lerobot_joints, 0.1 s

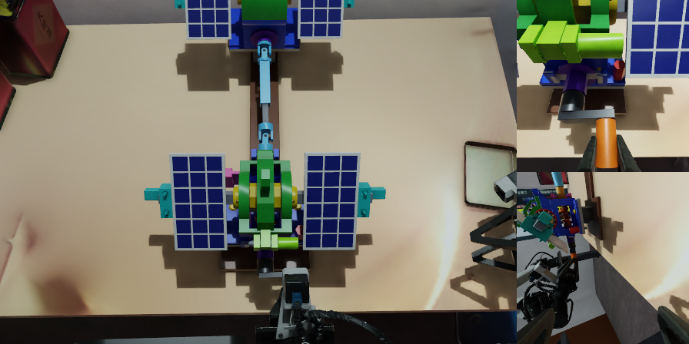R joints -39 149 71 -70 -46 -62, 225 -339 101, -1 93 -37, -7 -37 -93, 94. L joints -88 138 68 -19 -59 -88, 154 -49 101, 86 1 -51, 1 -100 0, 18. Camera 12 -7 856, 41 0 -91, -1 -100 -1
{"right_j1.pos": -39.0, "right_j2.pos": 148.8, "right_j3.pos": 70.9, "right_j4.pos": -70.4, "right_j5.pos": -45.8, "right_j6.pos": -62.2, "right_grip.pos": 100, "left_j1.pos": -88.4, "left_j2.pos": 137.5, "left_j3.pos": 68.5, "left_j4.pos": -19.0, "left_j5.pos": -59.5, "left_j6.pos": -87.9, "left_grip.pos": 19}

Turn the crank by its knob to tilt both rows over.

{"right_j1.pos": -39.0, "right_j2.pos": 148.8, "right_j3.pos": 70.9, "right_j4.pos": -70.4, "right_j5.pos": -45.8, "right_j6.pos": -62.2, "right_grip.pos": 100, "left_j1.pos": -88.5, "left_j2.pos": 132.7, "left_j3.pos": 65.1, "left_j4.pos": -20.5, "left_j5.pos": -60.4, "left_j6.pos": -88.1, "left_grip.pos": 0}
